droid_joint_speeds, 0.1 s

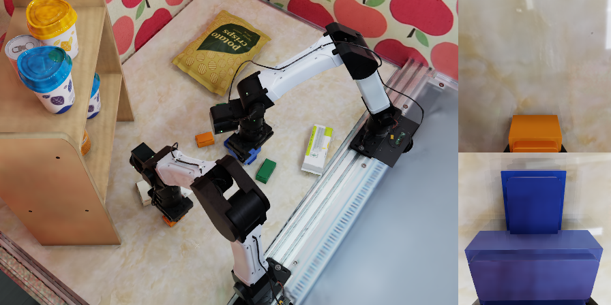R joints 51 117 88 -61 -1 58, 237 -3 39, -2 0 -100, -11 -99 1, 63. L joints -8 101 62 -51 0 91, 291 259 23, -1 1 -100, -98 18 1, 31. Camera -135 607 1170, 31 -43 -85, -80 -59 1

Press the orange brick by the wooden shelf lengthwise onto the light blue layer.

[-0.01, -0.16, 0.07, 0.04, -0.04, -0.01, 0.41, 0.00, 0.00, 0.00, 0.00, 0.00, 0.00, 0.80]
